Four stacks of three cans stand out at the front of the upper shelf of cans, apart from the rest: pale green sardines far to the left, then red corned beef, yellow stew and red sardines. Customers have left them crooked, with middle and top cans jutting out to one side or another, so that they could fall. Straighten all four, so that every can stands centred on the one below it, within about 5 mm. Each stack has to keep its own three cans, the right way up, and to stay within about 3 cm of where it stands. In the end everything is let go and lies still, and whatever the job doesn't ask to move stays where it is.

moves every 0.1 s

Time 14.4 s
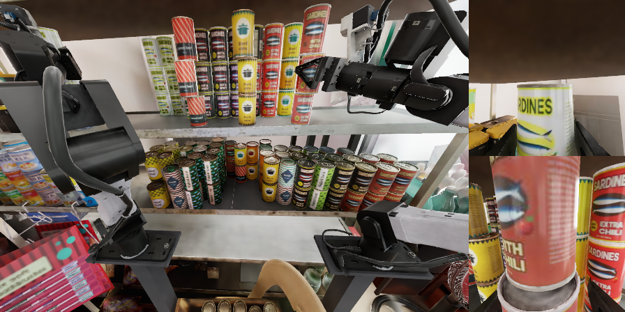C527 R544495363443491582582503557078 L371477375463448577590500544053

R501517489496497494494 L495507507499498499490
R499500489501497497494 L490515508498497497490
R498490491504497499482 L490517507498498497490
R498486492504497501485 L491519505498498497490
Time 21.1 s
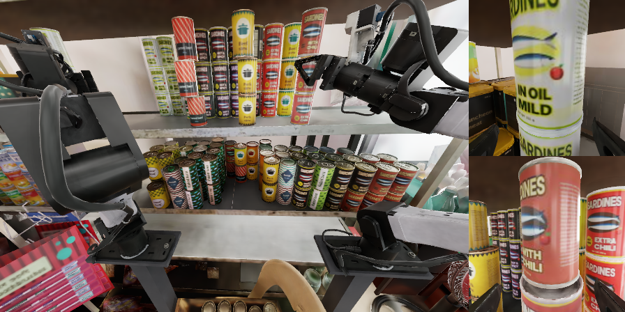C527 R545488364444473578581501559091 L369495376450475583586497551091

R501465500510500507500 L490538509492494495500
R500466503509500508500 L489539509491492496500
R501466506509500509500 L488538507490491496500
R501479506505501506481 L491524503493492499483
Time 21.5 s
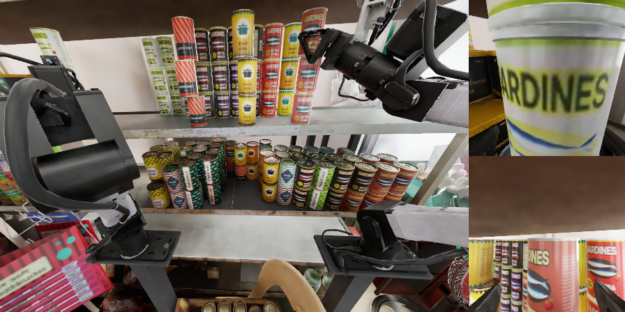C527 R545475364445458573580500560087 L366509380444487582583495556087

R501493506501501503481 L495508499497495501483
R501502504499501501476 L498493496501497503479
R501504503500501500484 L499486495503499503487
R501503503500501499480 L498484494503500504484
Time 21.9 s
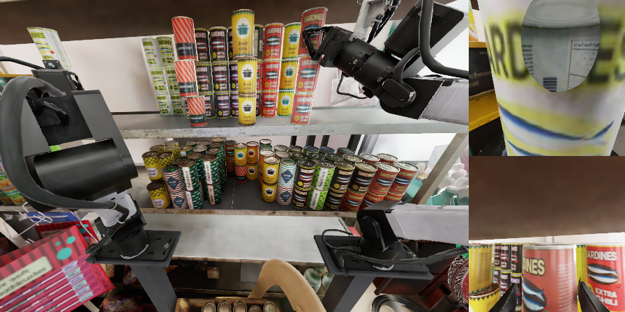C527 R545474364446457572580501560056 L364511379441489580580495559060

R501503503500501499487 L499483495503501504489
R500501503500501499460 L501485497503502503485
R500499504499501499460 L503486499503502503489
R503499499500501500460 L503486499502501504540
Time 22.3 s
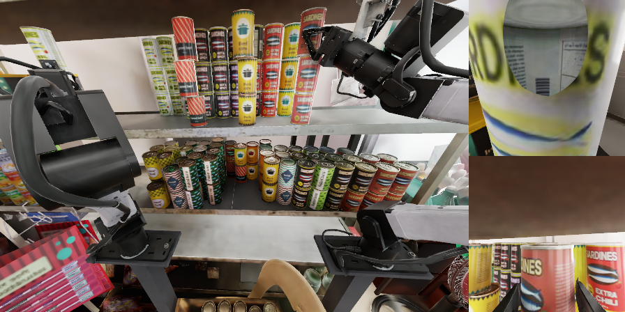C527 R545474364446458573580501560053 L364510378441489580580495559060

R505499493 L504486499502501504540
R505505494499500500490 L513485487505501506523
R504511497497500499490 L522484475509501508500
R503511500 L520486477508502507500
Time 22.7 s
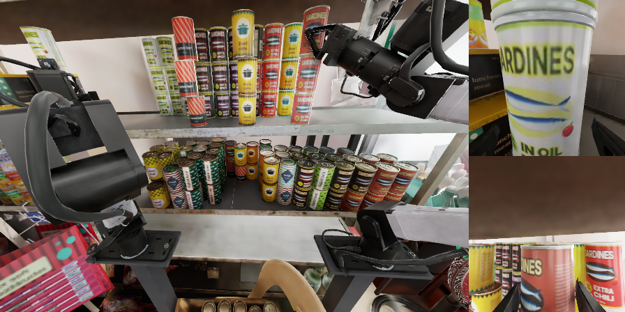C527 R546474362446458573580501560053 L367508373441482579580496559091

R502510502499501499490 L521486476508502507500
R501510503500501500490 L524487475508502507500
R499514507500502499490 L527490471509502507500
R497518511499502498490 L530486468510502509500
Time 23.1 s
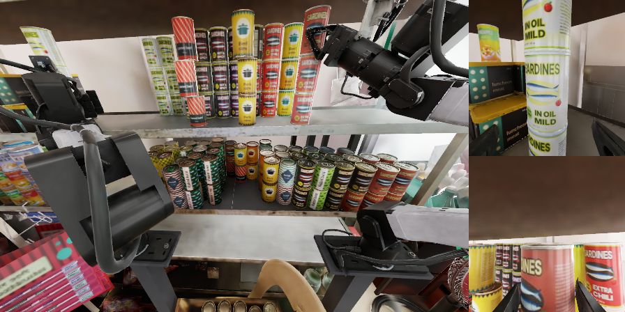C527 R546474362446457572580501560053 L375505364442471576580497559091

R498517509498502498490 L521486479507502507500
R499516507498502498490 L512487491504502505500
R499516507498502498524 L505491499501502503500
R499516507498501498524 L504491499
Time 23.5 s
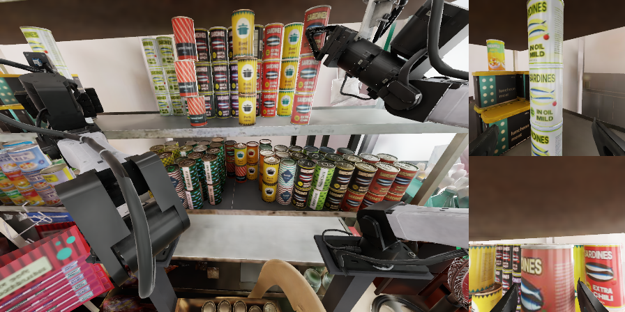C527 R546475362446457572580501560066 L378503360444466575581497559091

R496516510494501494520 L504491499
R492515511490501491500 L504491499
R491515512489500489500 L504491498
R492509509491500489500 L504491498
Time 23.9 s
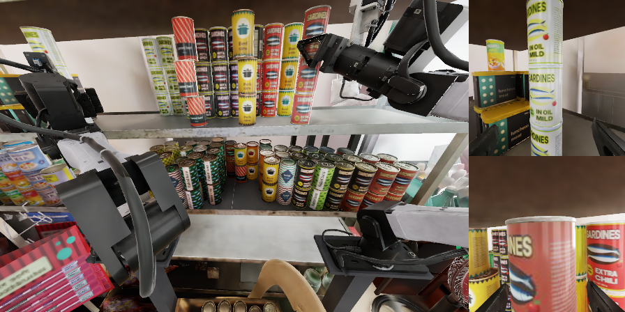C527 R544480366443472577580504560076 L378503360444466576581497559091

R494510506495500492488 L504491498
R496509505499501494488 L504491499
R499508503500501497482 L504491499
R500509504500502498487 L504491498
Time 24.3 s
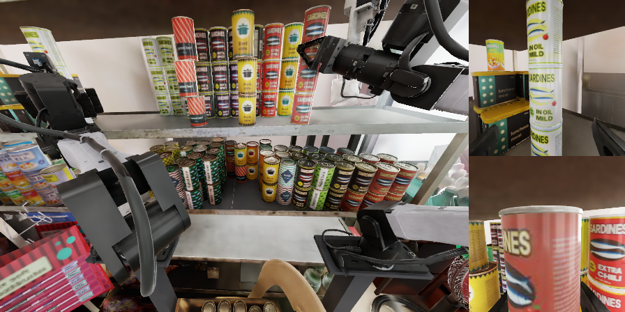C527 R543482367443476578580503560056 L378503360444466576581498559091

R500509504499501498484 L504491498
R500509504499501498490 L504491498
R499508503500501498526 L503491498
R500507503500501498526 L503491498
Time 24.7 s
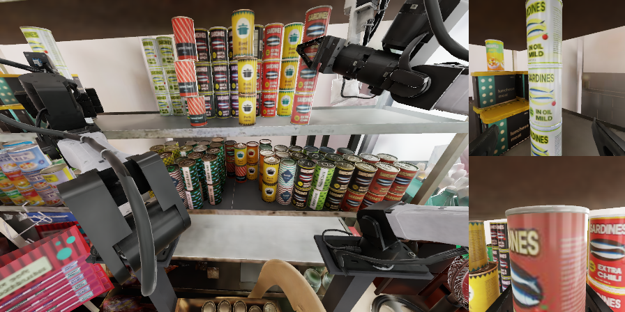C527 R543482367443476578580502560062 L378503360445466576581498558091

R499523504497501496516 L503491498
R498538505494501493500 L503491498
R498542505494501493500 L503491498
R498546506493501492500 L503491498
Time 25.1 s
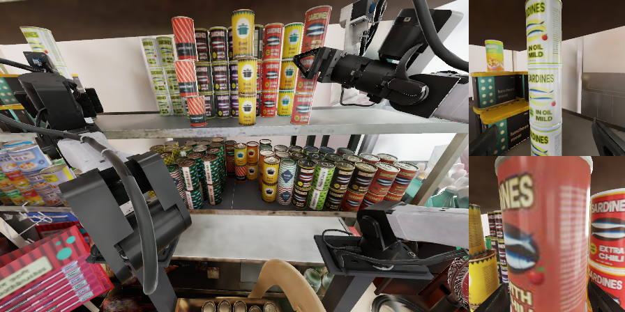C527 R543488367442481579580503559078 L378503360445466576581498558091

R498549505493501492500 L503492499
R497553505492500491500 L503492499
R497554505492500491500 L503493498
R498540503495500493486 L502493498
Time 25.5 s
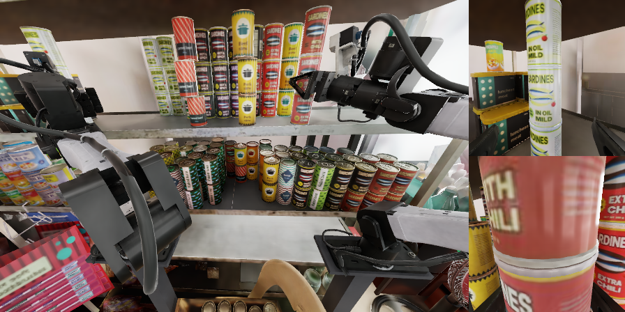C527 R542501368441491580581503559075 L378503360445466576581498558091

R498526502498500495486 L503493499
R500513502499500497481 L503493499
R500508503500501498488 L502493498
R500507502500501498484 L502493498
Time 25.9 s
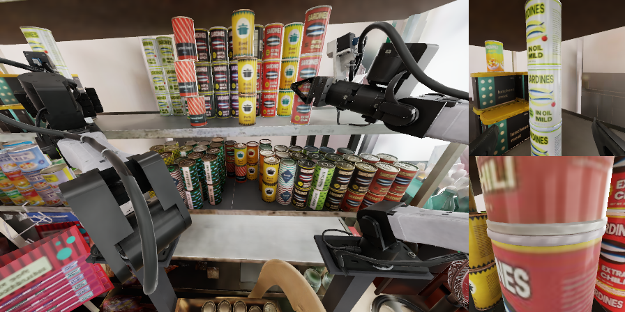C527 R542503368440492580580503560053 L378503360445466576581498558091

R501508503500501498489 L503493499
R501507503500502498540 L503493499
R501507503500501498540 L502493498
R510505491503501501523 L502493498
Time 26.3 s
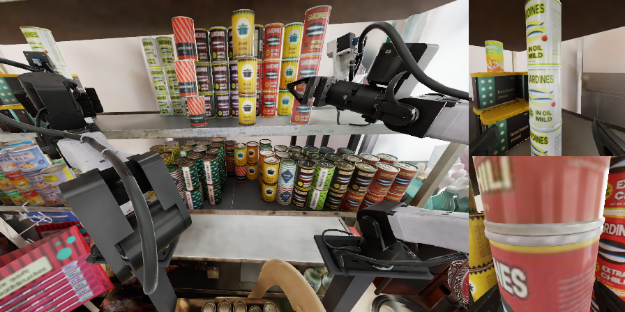C527 R542503368440492580580503560091 L378503360445466576581498558091

R519504478506501504500 L502493498
R515508481504500503500 L502493499
R513505480504499504500 L503493499
R512508483503498503500 L503493499
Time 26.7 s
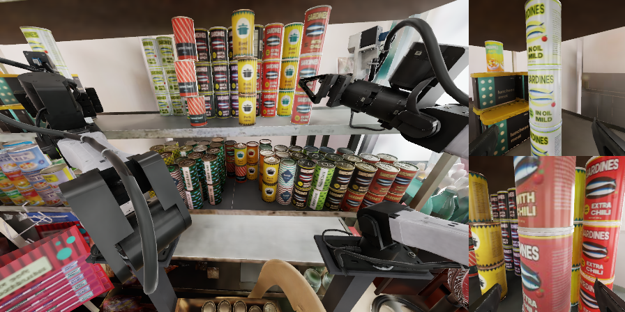C527 R548500360443482580581501559091 L378503360445465576581498558091

R513508482504499503500 L502493498
R506508488502498502500 L502493498
R503510491500497502500 L502493499
R505511493500498502500 L502493499
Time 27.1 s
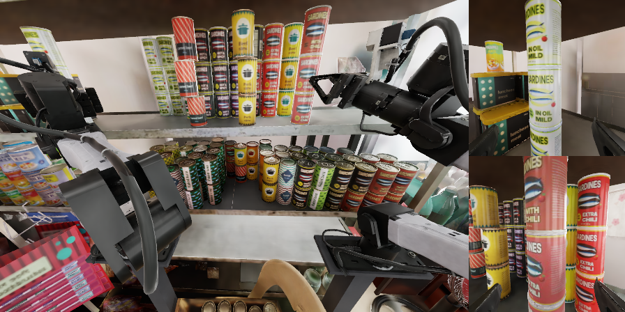C527 R552499355443476579581501559091 L378503360445465576581498558091

R506510492 L502493499
R505510493500498501500 L503493499
R503510495500498501500 L502493499
R502511496 L502495498
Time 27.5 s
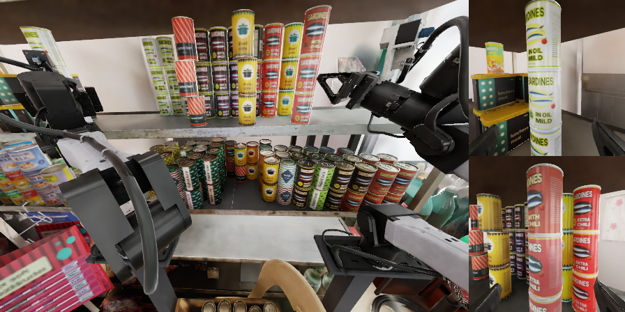C527 R554498351444472578581501559091 L379502360445465576581498558091

R501511497499498501500 L501496498
R501509500 L501496499
R500507502 L502496499
R501507504 L502496499
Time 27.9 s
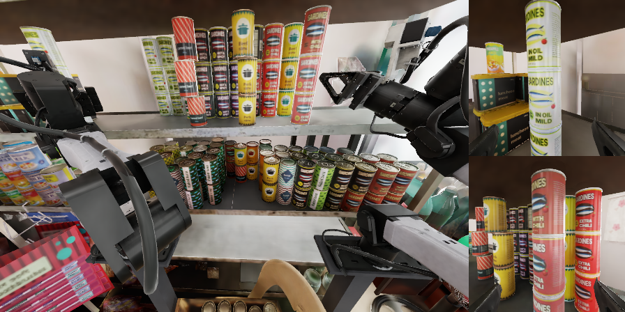C527 R554498349443471577580501560091 L379502360445465576581498558091

R501507504 L502496499
R501507504 L502496499
R501507504 L502496499
R501506504 L501496499
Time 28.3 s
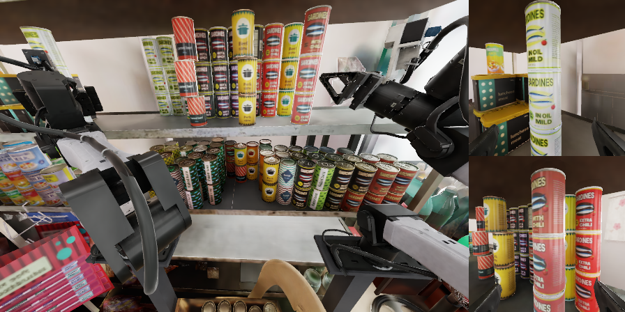C527 R554498349442471577580501560091 L379502360445465576581499558091

R501506504 L501497499
R501506504
R501506504
R501506504
R501506504
R501506504
R501506504
R501506504
R498507503500500500500 L511504503500506499500
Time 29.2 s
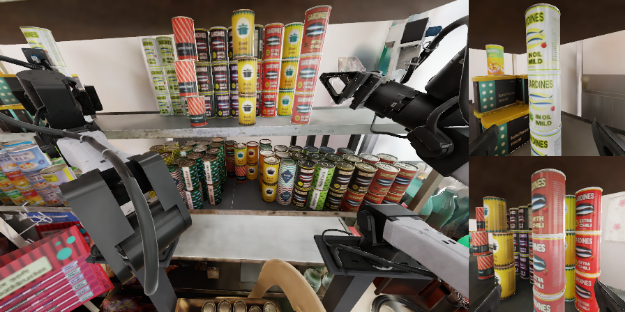C527 R554498349442471577580501560091 L379501360446464576581499558091

R494508502 L523509507500512498500
R491507499501500500500 L536510510500518497500
R491504496504501499500 L541514515499522496500
R496504499504504499500 L531516514498518496500
